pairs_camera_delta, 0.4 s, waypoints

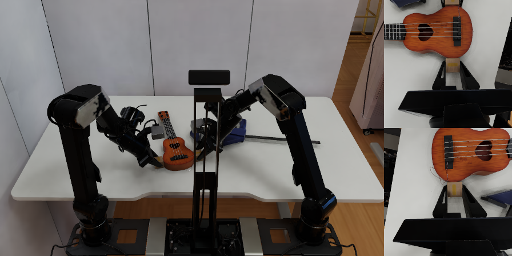R 22 90 1207, -63 71 33, -26 -59 77, 31. L -114 114 1180, 62 51 60, 26 58 -77, 32. Camera 822, 0 -80 -60

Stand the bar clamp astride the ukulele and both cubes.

R: position x=-1 y=+3 z=+0 rotation rx=-0.1 ry=+0.0 rz=-0.3 grip=+23 | L: position x=+1 y=+0 z=+1 rotation rx=-0.2 ry=+0.1 rz=-0.1 grip=+24
